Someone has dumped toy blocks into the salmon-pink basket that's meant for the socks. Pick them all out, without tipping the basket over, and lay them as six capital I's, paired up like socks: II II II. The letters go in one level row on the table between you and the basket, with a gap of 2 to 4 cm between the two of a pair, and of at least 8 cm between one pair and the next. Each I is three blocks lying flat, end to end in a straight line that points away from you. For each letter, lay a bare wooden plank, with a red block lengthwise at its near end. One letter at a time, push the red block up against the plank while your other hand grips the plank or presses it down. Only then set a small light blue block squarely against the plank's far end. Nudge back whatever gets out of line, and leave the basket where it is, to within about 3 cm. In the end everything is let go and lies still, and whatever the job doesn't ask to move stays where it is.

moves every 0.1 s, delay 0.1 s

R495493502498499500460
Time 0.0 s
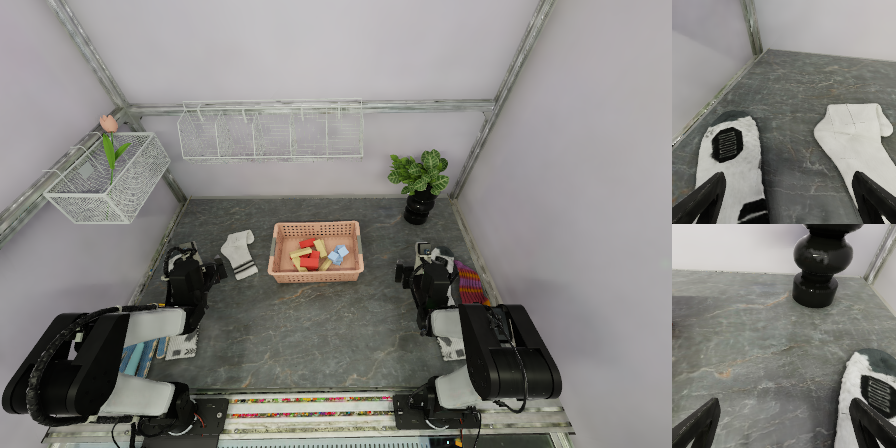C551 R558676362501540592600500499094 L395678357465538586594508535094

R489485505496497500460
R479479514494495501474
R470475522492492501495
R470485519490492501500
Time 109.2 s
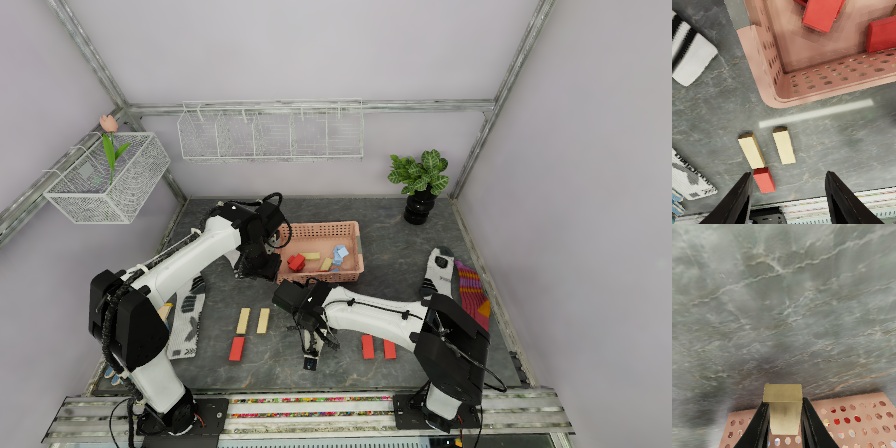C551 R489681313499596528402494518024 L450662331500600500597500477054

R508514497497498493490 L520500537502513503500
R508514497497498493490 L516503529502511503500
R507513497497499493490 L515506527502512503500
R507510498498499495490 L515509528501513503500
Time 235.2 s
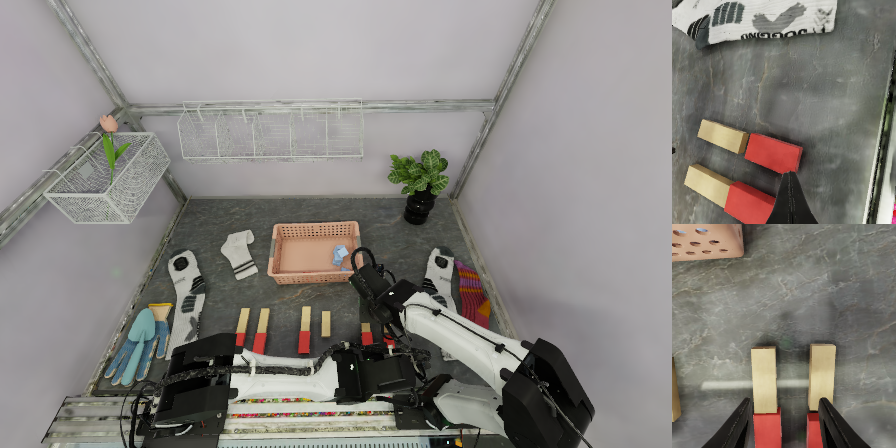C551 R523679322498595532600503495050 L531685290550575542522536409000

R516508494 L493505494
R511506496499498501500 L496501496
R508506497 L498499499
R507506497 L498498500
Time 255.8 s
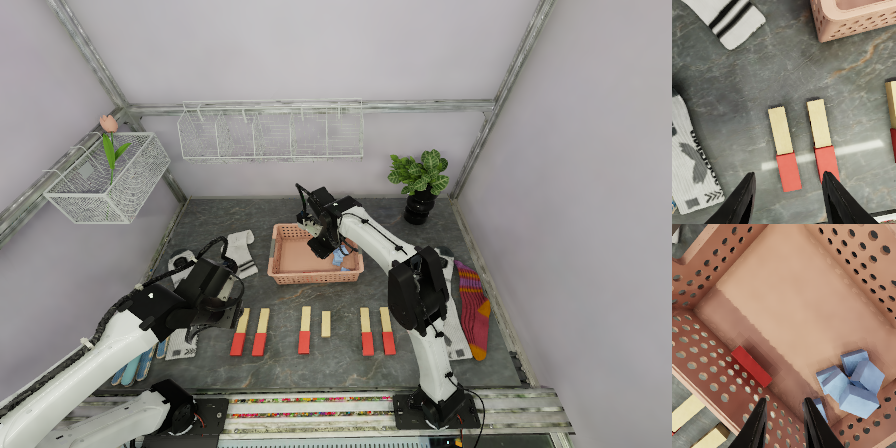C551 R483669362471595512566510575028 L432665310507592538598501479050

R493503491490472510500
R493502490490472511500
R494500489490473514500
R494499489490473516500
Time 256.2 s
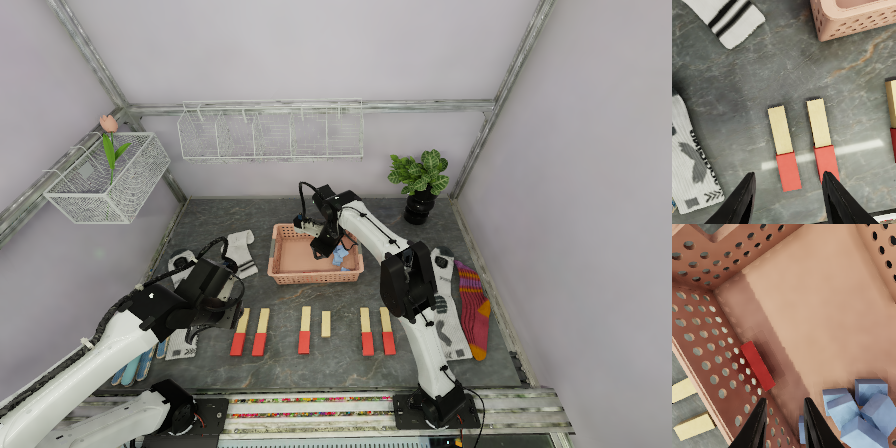C551 R482672362465594498548520586028 L432665310507592538598501479050

R495498488491475517500
R495497488491475519500
R495495487492478519500
R495493488493480519500
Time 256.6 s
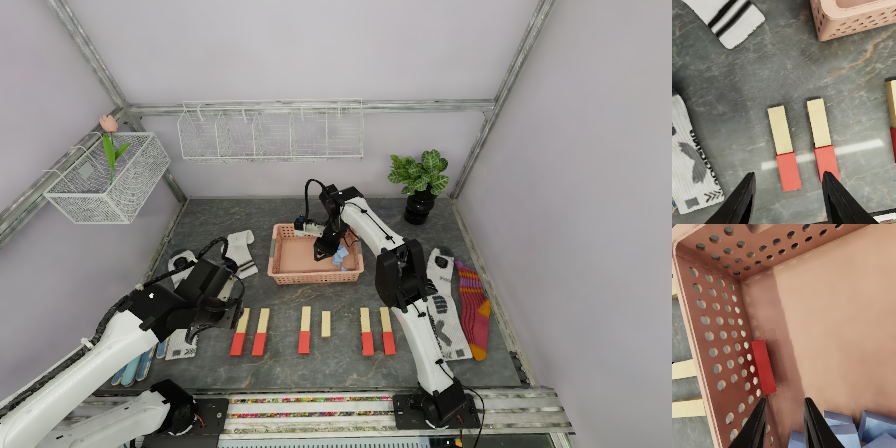C551 R482674361456588482524531592028 L432665310507592538598501479050

R497492487493483518500
R496490489494486518500
R497490490495490514500
R497490491496494510500
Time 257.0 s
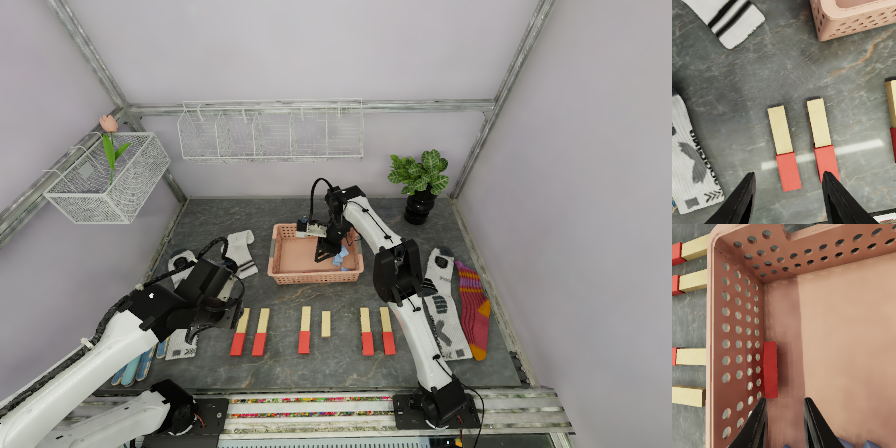C551 R481675360448581471504536593028 L432665310507592538598501479050

R497490492496497507500
R497490494497498506500
R497491494497499505500
R498491495497499505500
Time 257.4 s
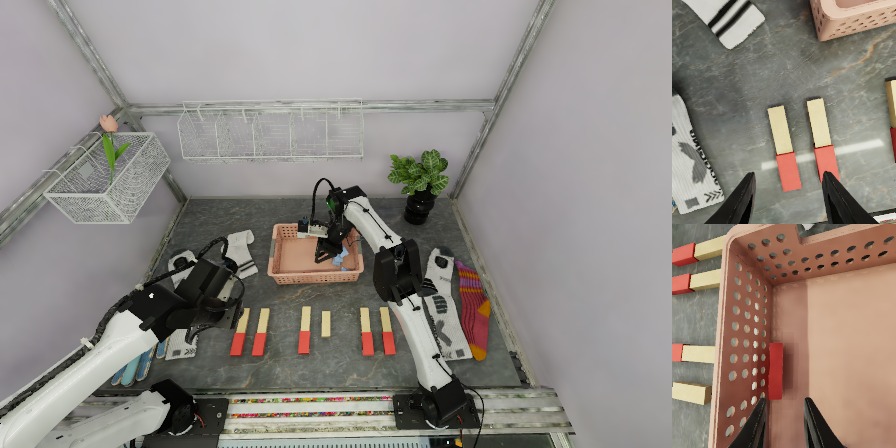C551 R482675359446578468498537593028 L432665310507592538598501479050

R498491495497499504500
R498491495497499504500
R498491495497500504500
R498493495496500504500
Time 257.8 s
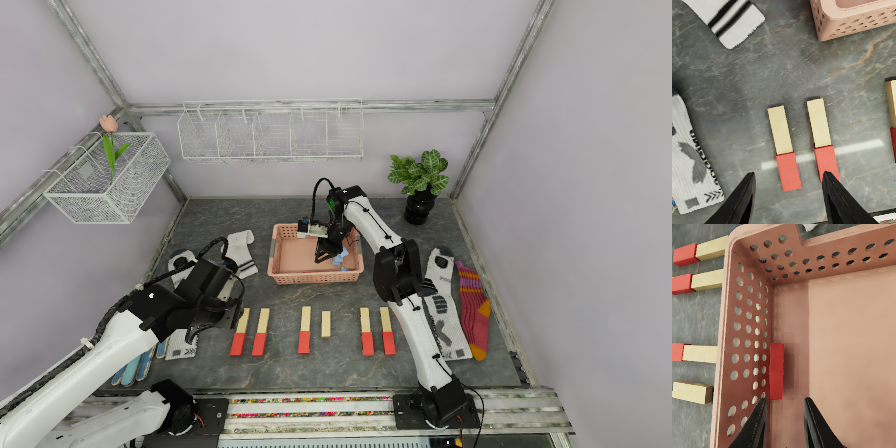C551 R482674359446578468498537593028 L432665310507592538598501479050

R498493495496500504500
R498493495496500504500
R498493495496500504500
R498493495496500504500
R498493495496500504500
R498494496497500503500
R499496498
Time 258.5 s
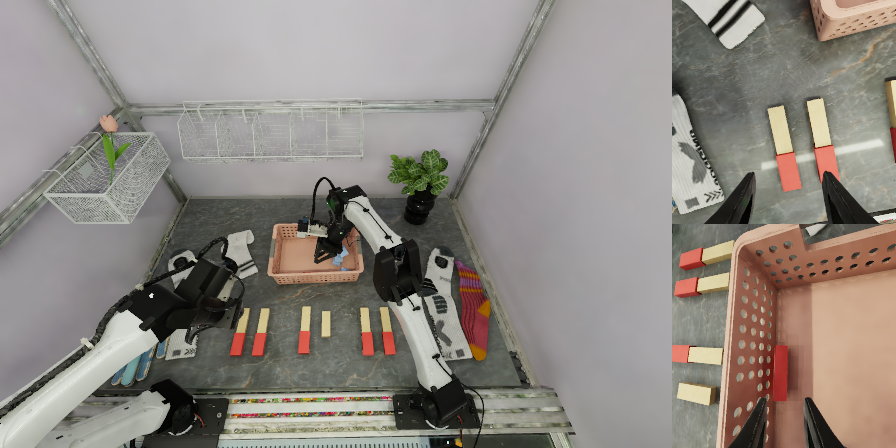C551 R481674359445576466497539592028 L432665310507592538598501479050

R500498499
hold
hold
hold
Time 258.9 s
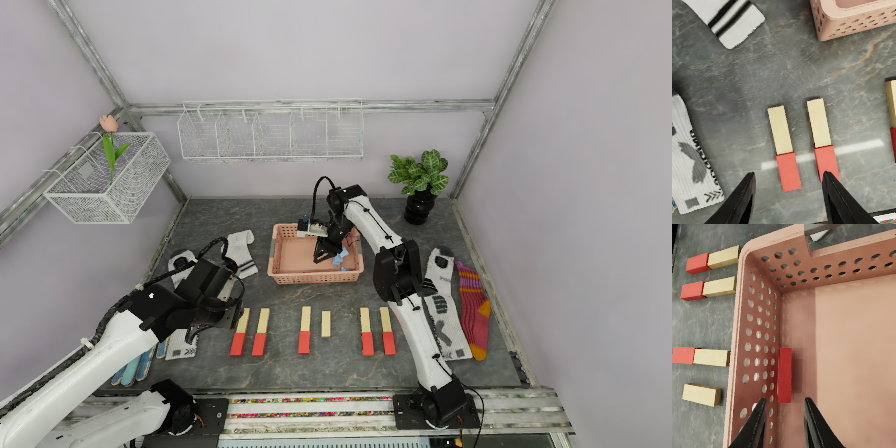C551 R481672358444575465497540592028 L432665310507592538598501479050

R495508498496500498500
R490516495492500496500
R487523492492500495500
R491523484490501494500
R492517479490500494500
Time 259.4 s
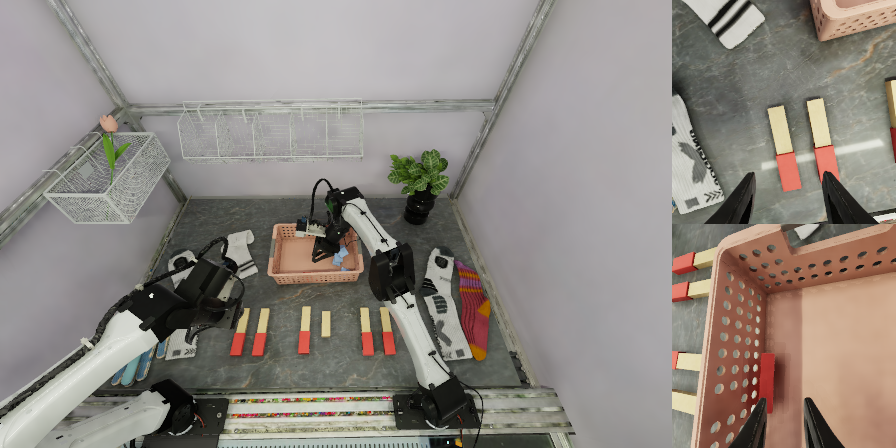C551 R479678361444575465497541591028 L432665310507592538598501479050

R492511482494500496500
R492503491
R493503494
R492495500503501501500
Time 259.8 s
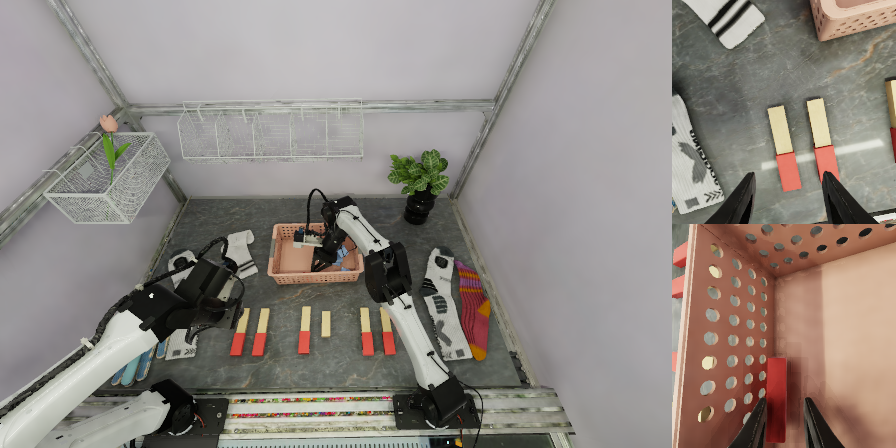C551 R478685355448573457499550586028 L432665310507592538598501479050

R491494499504500501500
R490492499504500501500
R489493498504500501500
R490490498504500501500
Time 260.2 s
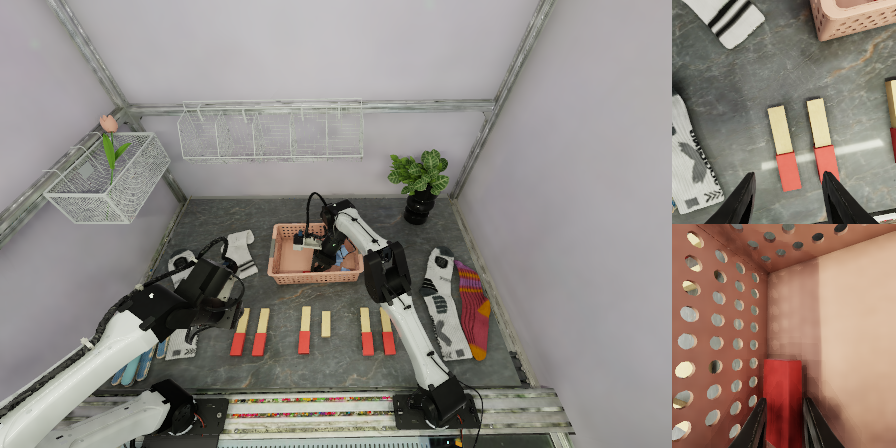C551 R477688355448573456500551586028 L432665310507592538598501479050

R492488499504500501500
R494485500505500502500
R494485500505500501500
R494485500505500501500
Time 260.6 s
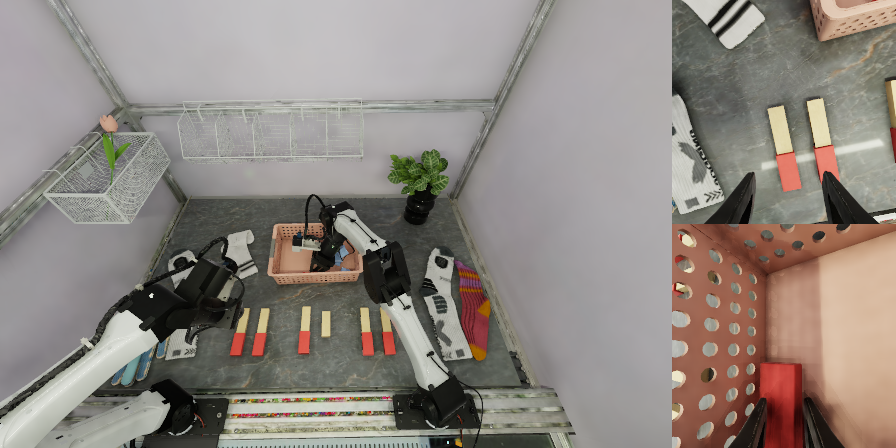C551 R476689354448573456500551586028 L432665310507592538598501479050

R494485501504500501500
R494485501504500501500
R494484501504500501500
R494485500504500501500
R494485501504500501500
R494485501504500501500
R494485501504500501500
R494485500504500501500
R494485500504500501500
R495485501504499501500
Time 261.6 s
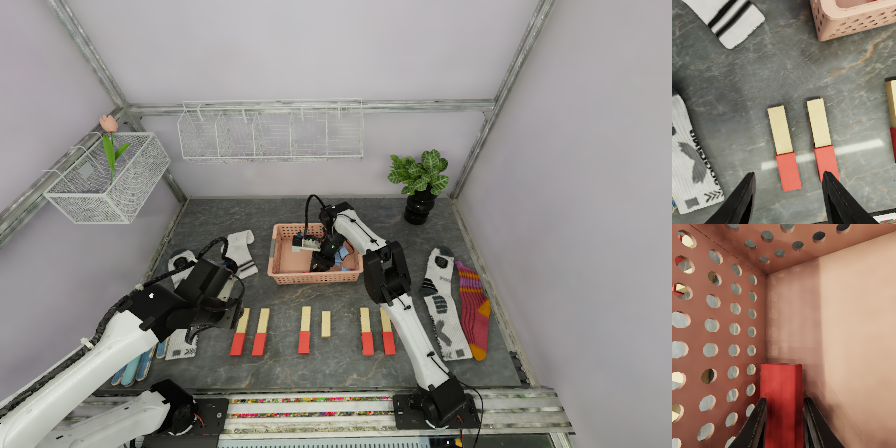C551 R476689354448573457500551586028 L432665310507592538598501479050

R496485500504499501500
R497485501504500501500
R497487500503500500500
R497487500503500500500
